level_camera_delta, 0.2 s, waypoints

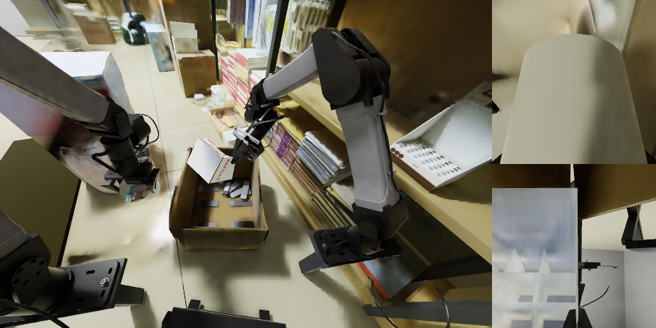R -9 375 343, -59 51 -63, 74 2 -68, 2. L -305 466 278, -5 99 -13, 99 7 11, 85. Camera 277, 6 75 66, 100 -8 0

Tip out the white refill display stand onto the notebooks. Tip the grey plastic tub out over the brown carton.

R488491499487507509498 L500500500500500500459
